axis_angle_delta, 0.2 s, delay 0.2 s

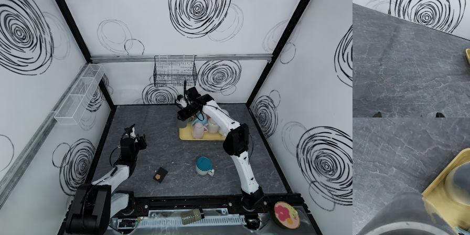R 484 6 168, 33 42 -85, 65 -75 -12, 79. L 347 271 138, 93 -10 -36, 2 -95 32, 44. Camera -131 69 875, 65 -2 -76, -3 -100 0

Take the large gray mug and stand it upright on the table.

right position: -1.1 0.5 3.9; rotation: 0.93 0.28 -0.22 18.1; gripper: 3.7
left position: -0.3 -3.0 3.2; rotation: -0.84 0.25 -0.47 20.1; gripper: 4.4
